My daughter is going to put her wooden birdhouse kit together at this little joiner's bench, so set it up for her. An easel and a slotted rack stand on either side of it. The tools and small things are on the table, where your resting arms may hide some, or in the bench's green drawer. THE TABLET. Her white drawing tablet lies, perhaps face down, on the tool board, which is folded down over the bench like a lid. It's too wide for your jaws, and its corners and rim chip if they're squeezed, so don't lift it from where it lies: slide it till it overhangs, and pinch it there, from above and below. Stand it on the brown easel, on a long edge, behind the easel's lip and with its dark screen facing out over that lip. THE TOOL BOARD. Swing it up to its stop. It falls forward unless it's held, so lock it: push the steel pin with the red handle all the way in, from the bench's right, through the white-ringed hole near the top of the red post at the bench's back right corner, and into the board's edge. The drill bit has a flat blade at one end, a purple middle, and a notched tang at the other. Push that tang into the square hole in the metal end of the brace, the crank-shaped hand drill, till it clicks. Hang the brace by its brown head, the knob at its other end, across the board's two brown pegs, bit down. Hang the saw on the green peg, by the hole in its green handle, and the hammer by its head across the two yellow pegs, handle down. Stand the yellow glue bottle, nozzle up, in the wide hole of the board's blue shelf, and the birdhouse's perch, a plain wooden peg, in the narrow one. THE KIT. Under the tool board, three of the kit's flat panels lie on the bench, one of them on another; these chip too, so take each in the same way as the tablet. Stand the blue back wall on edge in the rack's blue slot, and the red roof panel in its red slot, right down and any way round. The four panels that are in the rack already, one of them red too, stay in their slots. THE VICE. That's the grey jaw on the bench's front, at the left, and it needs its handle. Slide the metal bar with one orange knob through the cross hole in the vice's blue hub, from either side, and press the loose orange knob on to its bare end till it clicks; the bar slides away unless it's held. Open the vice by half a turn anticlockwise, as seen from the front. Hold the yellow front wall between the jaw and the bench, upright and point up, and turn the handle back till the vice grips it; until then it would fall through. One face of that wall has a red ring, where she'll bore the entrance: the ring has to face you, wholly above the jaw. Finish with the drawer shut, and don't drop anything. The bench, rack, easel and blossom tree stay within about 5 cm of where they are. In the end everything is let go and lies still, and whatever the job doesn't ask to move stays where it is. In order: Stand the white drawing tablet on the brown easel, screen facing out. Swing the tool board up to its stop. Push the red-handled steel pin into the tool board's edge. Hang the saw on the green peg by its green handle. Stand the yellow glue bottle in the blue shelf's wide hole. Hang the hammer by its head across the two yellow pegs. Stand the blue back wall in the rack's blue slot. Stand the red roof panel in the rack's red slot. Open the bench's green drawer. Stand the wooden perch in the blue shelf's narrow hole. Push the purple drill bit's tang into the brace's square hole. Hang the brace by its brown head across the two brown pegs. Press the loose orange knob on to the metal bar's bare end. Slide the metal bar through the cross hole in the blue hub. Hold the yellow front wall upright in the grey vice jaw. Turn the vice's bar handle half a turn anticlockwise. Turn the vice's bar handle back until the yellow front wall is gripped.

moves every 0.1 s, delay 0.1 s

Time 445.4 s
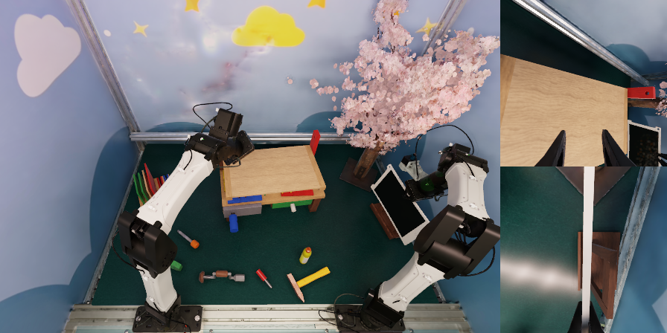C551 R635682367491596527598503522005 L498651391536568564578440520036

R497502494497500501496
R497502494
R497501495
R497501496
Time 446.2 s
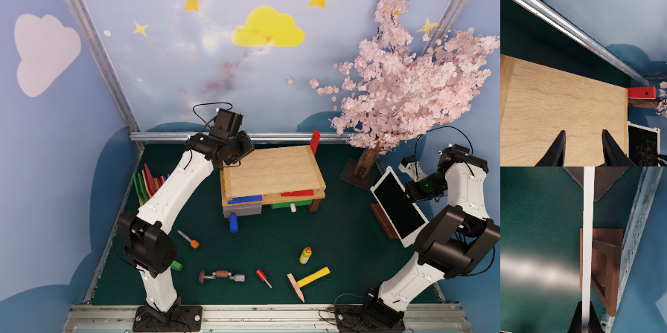C551 R634682365490596524598505521005 L498651392536568564578440520036

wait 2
R502501502
R504502503
R504503503
R504504503
R504504503
R504503503
R504503503
R504503503
R504503503
R504503503
R503501502
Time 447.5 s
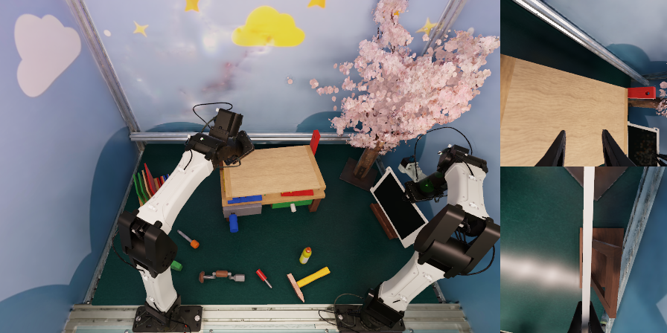C551 R635684365490597524598505522005 L498651392536568564578440520036

R502500501
R500501501
R500504501
R499507500
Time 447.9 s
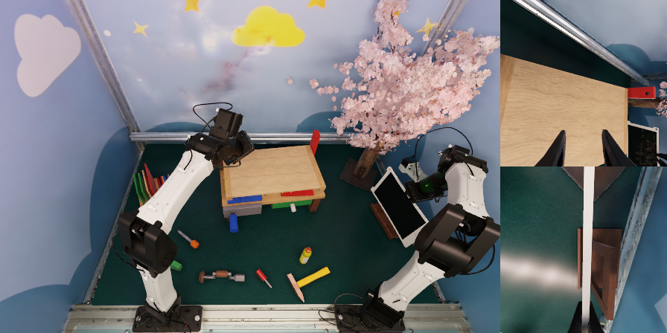C551 R636684366490596525598504522005 L498651392536568564578440520036

R498509499
R498508499
R499507500
R499507501
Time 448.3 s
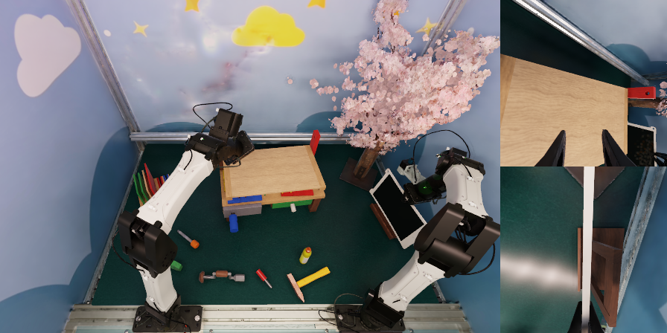C551 R635687366490597524598505522005 L498651392536568564578440520036

R499506501
R498507500
R498507500
R498507500
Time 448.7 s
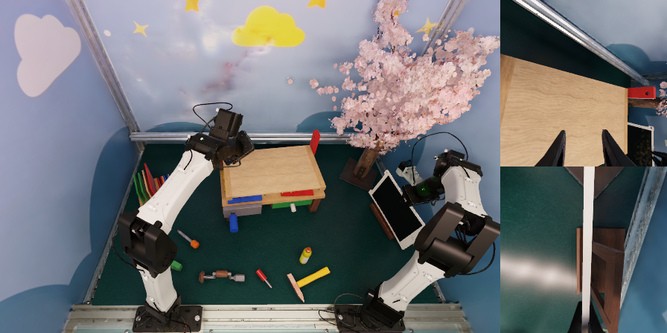C551 R635690366490597524598505522005 L498651392536568564578440520036

R498505501
R500500500500500500496
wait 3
R503500501500500502496 L506492489
R505500501499500505496 L513484479500501501500
R508501502498500507496 L517476470
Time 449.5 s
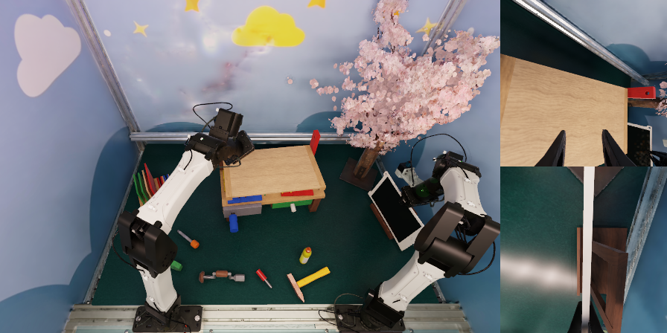C551 R636690365489597523598506521005 L499650390536568564578440519036

R508501502498499508496 L519472463
R507501502498499508496 L515473461
R507501501499498508496 L509476462500497502500
R505500501499499507496 L509476461501496502500
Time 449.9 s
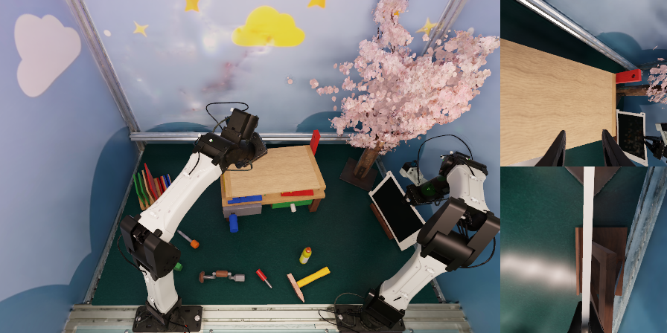C551 R639691366481596521597515520005 L509644381538568562579441516036

R504500501499499506496 L510476459503496503500
R503500501499499505496 L510478460503496503500
R501500501500499503514 L511485462505496505500
R502500501 L511491464506496506500
